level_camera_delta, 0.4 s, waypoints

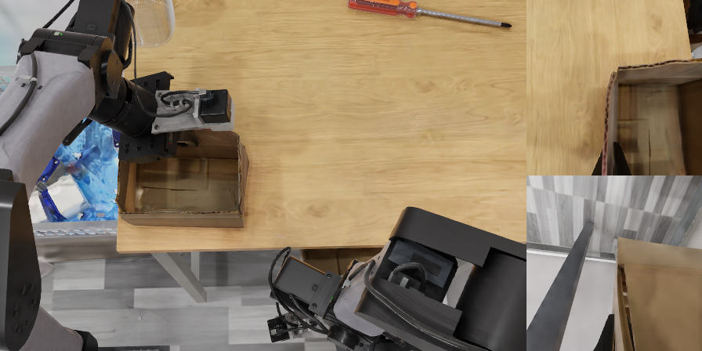R 130 962 86, 13 99 11, -22 -8 97, 6. L -94 789 285, 53 85 -2, -4 0 -100, 4. Camera 858, 0 96 29, 100 0 0

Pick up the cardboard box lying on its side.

R498500501500500500494 L498498496499500501496
